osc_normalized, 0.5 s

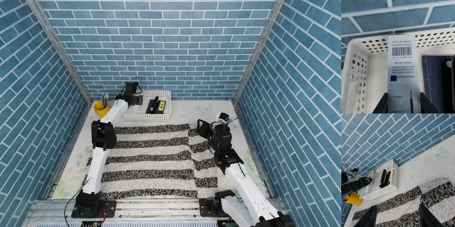R 341 -233 244, 94 21 -28, -1 -79 -61, 60. L 663 169 99, 72 -8 -69, -12 -99 -1, 42. Camera -125 -60 871, 65 0 -76, 0 -100 0

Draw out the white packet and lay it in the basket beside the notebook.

[0.000, 0.000, 0.000, 0.000, 0.000, 0.000, -0.31, 0.013, -0.003, -0.192, 0.008, 0.075, -0.004, 0.32]
